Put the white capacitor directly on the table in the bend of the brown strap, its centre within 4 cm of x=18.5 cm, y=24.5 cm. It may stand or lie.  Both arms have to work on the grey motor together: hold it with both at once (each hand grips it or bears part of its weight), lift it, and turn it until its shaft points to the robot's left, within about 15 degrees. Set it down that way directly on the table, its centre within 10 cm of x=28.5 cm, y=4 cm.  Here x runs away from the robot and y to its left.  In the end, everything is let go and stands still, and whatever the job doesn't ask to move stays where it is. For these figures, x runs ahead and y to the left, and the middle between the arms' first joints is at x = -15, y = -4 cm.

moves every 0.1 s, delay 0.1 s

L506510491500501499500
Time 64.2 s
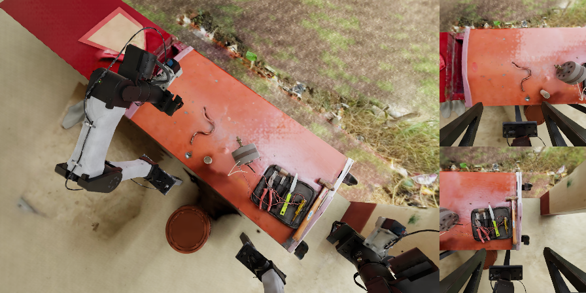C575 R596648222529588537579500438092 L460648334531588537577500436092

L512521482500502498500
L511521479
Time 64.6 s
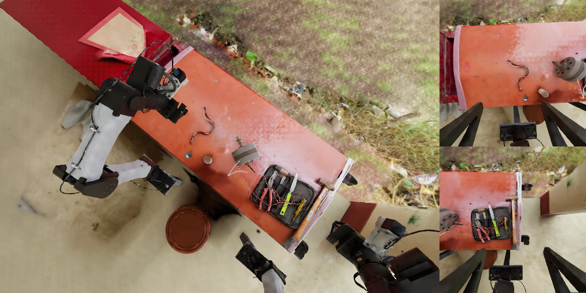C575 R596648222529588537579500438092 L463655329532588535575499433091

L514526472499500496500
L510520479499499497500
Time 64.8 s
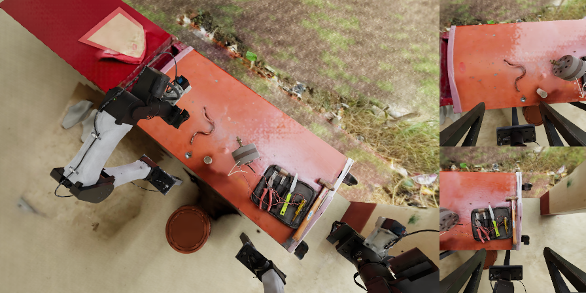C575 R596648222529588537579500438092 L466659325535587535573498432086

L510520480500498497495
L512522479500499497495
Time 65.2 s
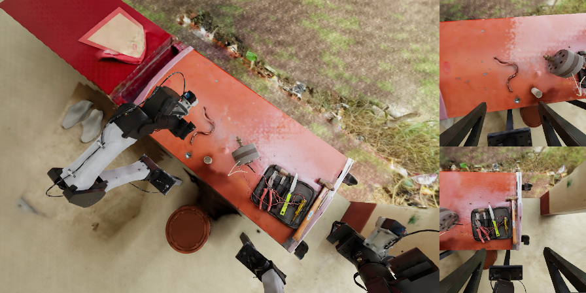C575 R596648222529588537579500438092 L471667317538586533570496429081

L509521481500498497495
L511523480500498496495
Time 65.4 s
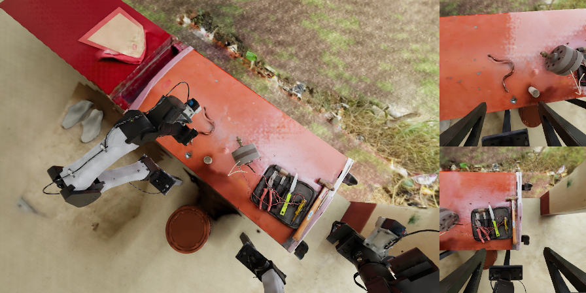C575 R596648222529588537579500438092 L473671314539587531570495428081

L512528475499499497500
L508521482499498498500
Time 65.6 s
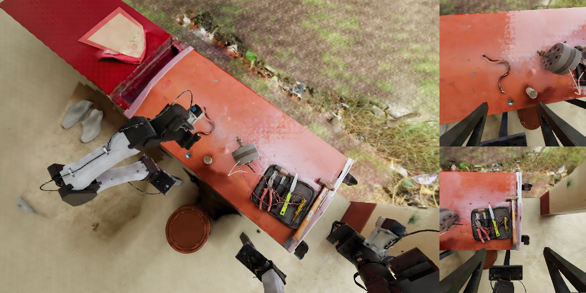C575 R596648222529588537579500438092 L476676310541586531568494427077

L508522483500497497500
L510524482500498496500
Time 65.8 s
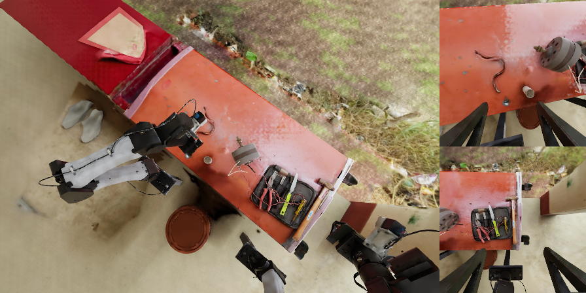C575 R596648222529588537579500438092 L478680306542586530567493426077

L511529478499499497500
L507522484499498498500
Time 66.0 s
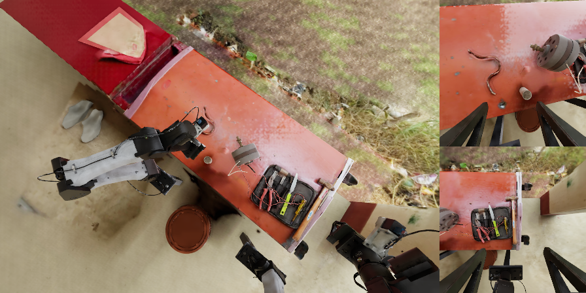C575 R596648222529588537579500438092 L480683304544585530566492425077

L507523485500497498500
L509525484500498497500
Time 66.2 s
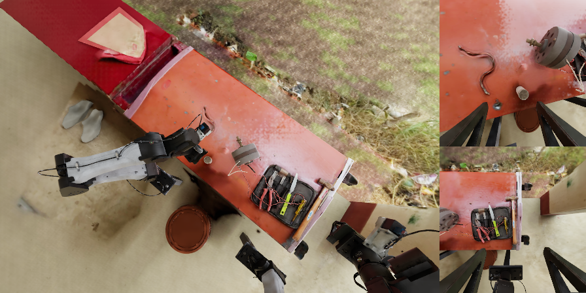C575 R596648222529588537579500438092 L482689299545585528565491424077

L509528483500498497500
L506526486499498498500
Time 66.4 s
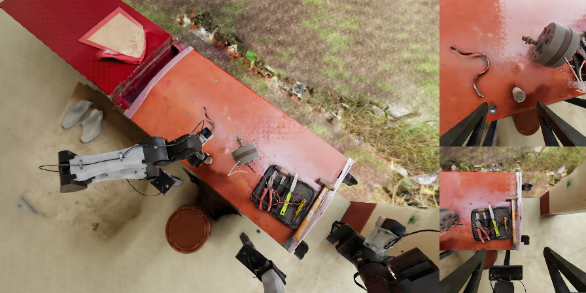C575 R596648222529588537579500438092 L484692297547584528564490424077

L504523490500497499500
L503520492500497500500
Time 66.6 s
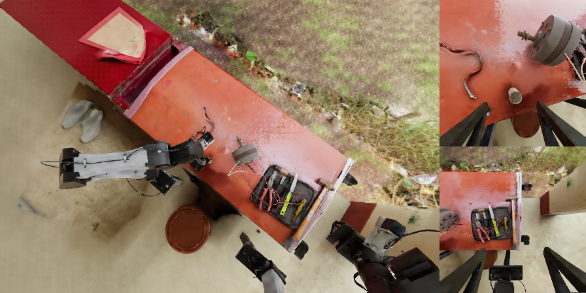C575 R596648222529588537579500438092 L486697294549583527563488423077

L502516494500497500500
L502513496500497500500
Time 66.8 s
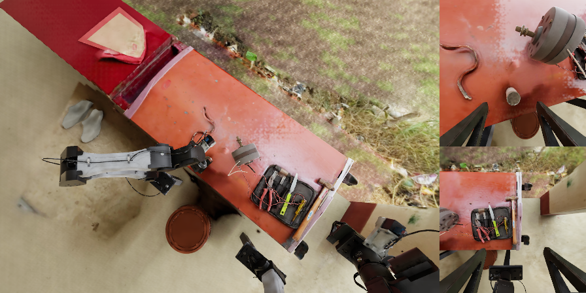C575 R596648222529588537579500438092 L487700292549583527563488423077

L501511497
L501510497
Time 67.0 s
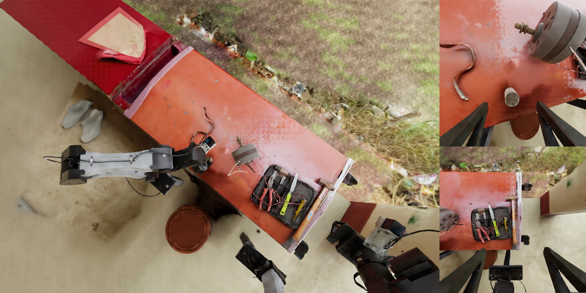C575 R596648222529588537579500438092 L487702291549583527563488424077

L501510497
L501510497
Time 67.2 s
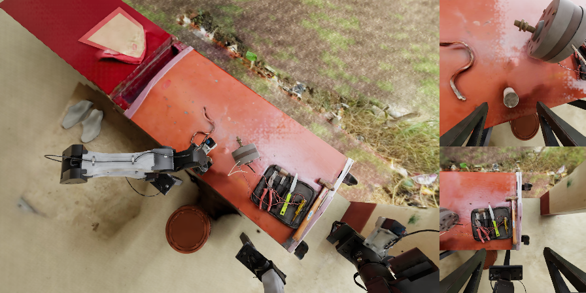C575 R596648222529588537579500438092 L488703291549583527563488424077

L500510497
L499507498
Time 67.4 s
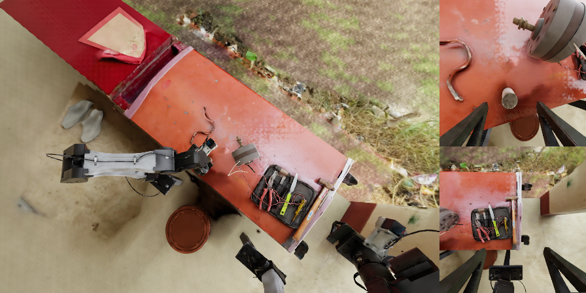C575 R596648222529588537579500438092 L488704290549583527563487424077

L499504500
L499502500
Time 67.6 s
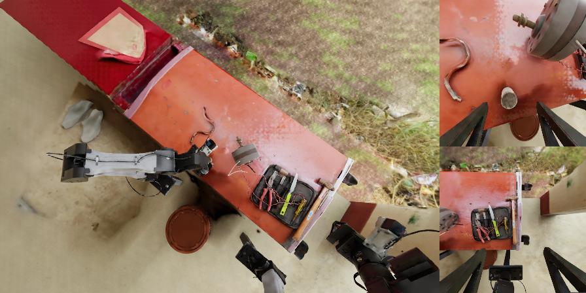C575 R596648222529588537579500438092 L488705290549583527564488424077

L499502500
L499502500
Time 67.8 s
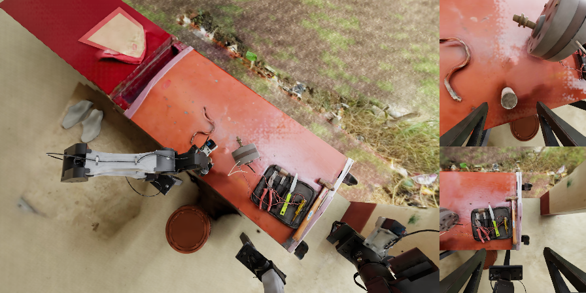C575 R596648222529588537579500438092 L488705290549583527564488424077

L499502500
L499502501
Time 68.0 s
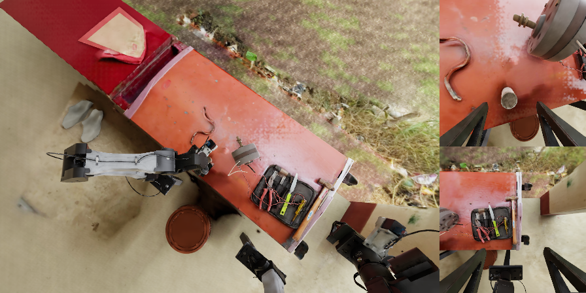C575 R596648222529588537579500438092 L488705290549583528564488424077

hold
hold
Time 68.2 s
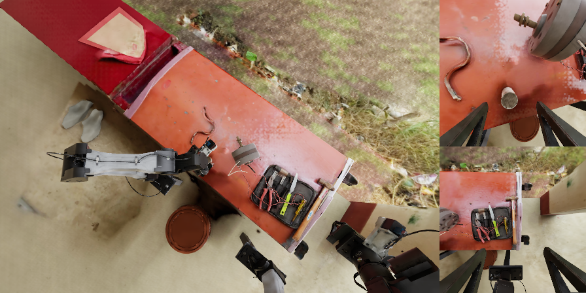C575 R596648222529588537579500438092 L488706290548583528565488425077

hold
hold
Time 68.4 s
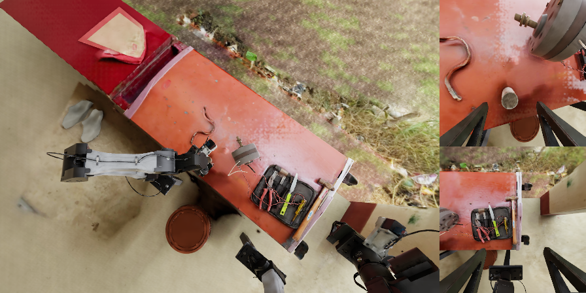C575 R596648222529588537579500438092 L488706290548583528565488425077

L501507500500500505500
L501515501499500510500
L502520501498500513500
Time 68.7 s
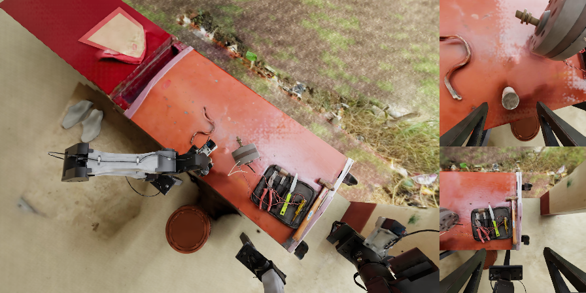C575 R596648222529588537579500438092 L487708290545585528565491425077

L505517502498500513500
L508512502499500510500
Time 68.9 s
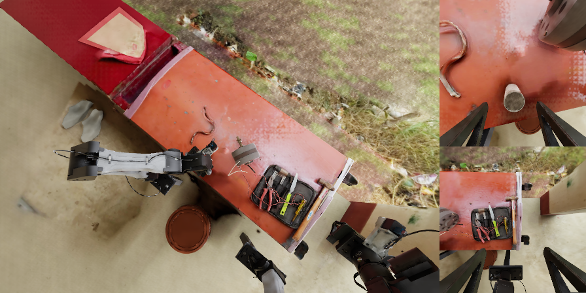C575 R596648222529588537579500438092 L486713290538588528566495425077

L509510501499500508500
L508505502499500505500
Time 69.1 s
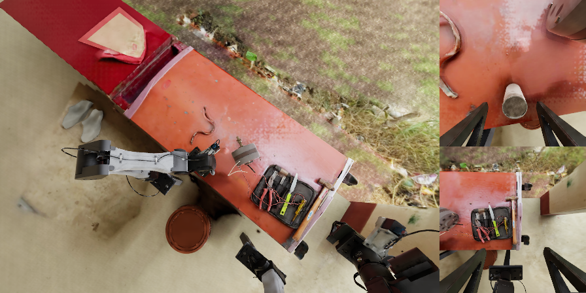C575 R596648222529588537579500438092 L486717290529592527566501425077

L509502502499499503500
L509497502
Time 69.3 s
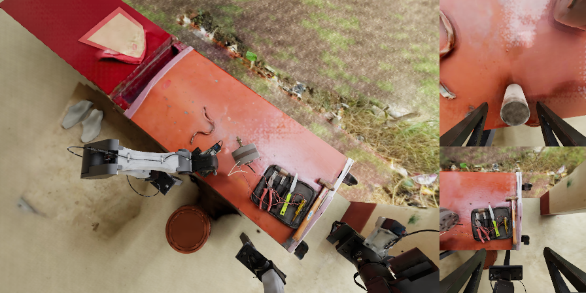C575 R596648222529588537579500438092 L486720290525593527566504425077

L509495502
L509493502
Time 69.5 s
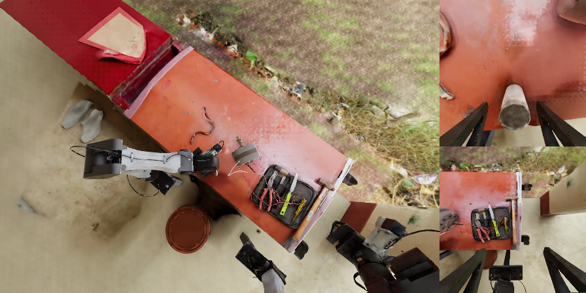C575 R596648222529588537579500438092 L486721290523593527566505425077

L509493502
L509493502
L509493501
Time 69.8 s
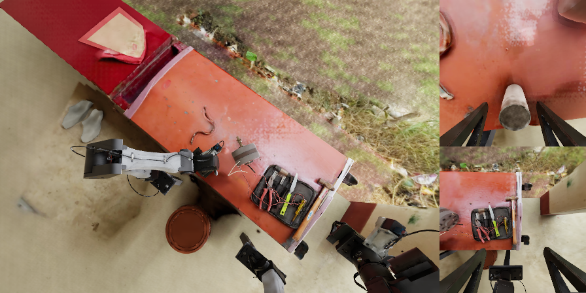C575 R596648222529588537579500438092 L486721290523593527566505425077

L507494501499500499460
L503497501499500500460
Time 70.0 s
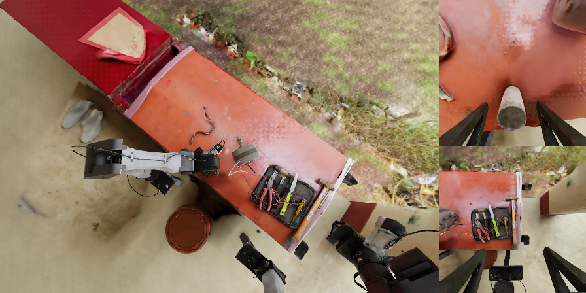C575 R596648222529588537579500438092 L488719290525593527566504425066

L501499501499500501460
L500500500499500501463
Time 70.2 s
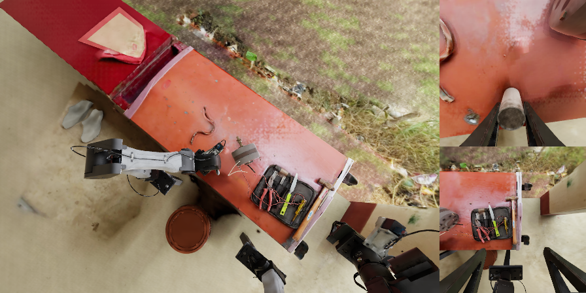C575 R596648222529588537579500438092 L488719290525593527566504425037

L500500500500500500468
L500500499500500500468
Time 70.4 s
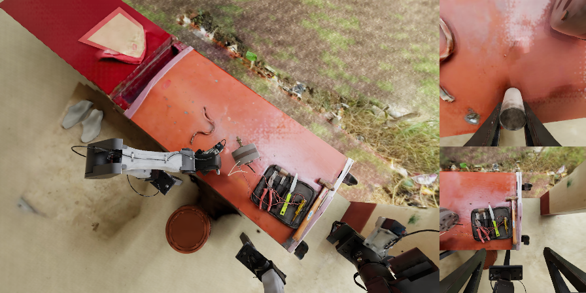C575 R596648222529588537579500438092 L488719290524593527566504425033

L500500499500500500468
hold
L500498499500500499490
L500487499500501493490
L500475498501501487490
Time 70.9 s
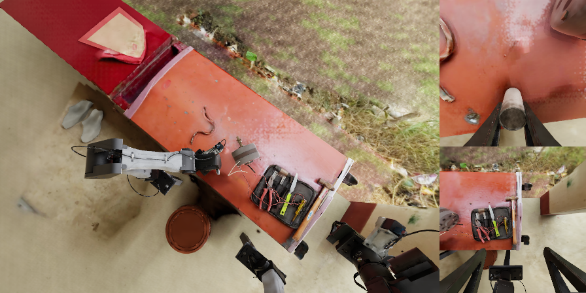C575 R596648222529588537579500438092 L488719290524593527566504425033

L499462498502501480490
L495459498502501478490
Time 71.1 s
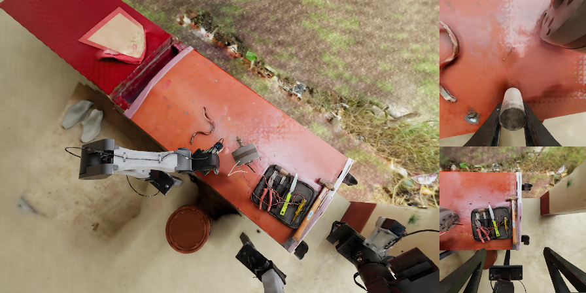C575 R596648222529588537579500438092 L490713290534590527566497425033

L494475498502501486490
L494492498501501494490
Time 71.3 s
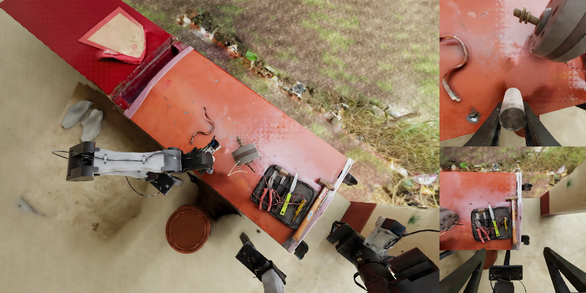C575 R596648222529588537579500438092 L490707290543586527566491425033

L493506498
L493508498
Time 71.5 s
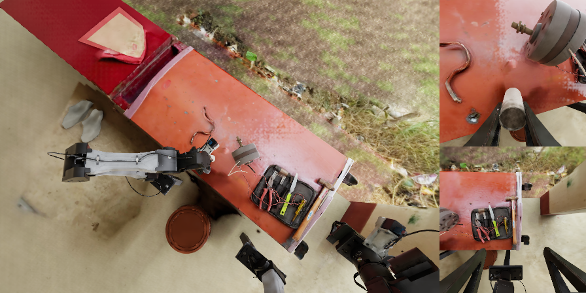C575 R596648222529588537579500438092 L490703290549583528565487425033

L494506498
L494506498
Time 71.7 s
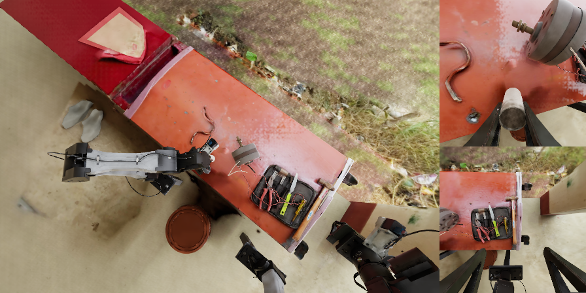C575 R596648222529588537579500438092 L490704290548583528565487425033

L496504499
L498501500
